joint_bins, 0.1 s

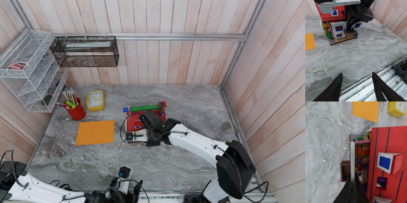R joints 47 89 66 -38 3 -54, 268 -40 138, 38 31 -87, 90 8 42, 6. L joints -103 77 42 -31 -56 -70, 67 15 136, 75 -43 -51, -42 -89 14, 66. Camera -124 -62 877, 64 -1 -77, -1 -100 0

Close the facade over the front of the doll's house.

128 129 127 130 128 128 0 128 128 128 128 128 128 180
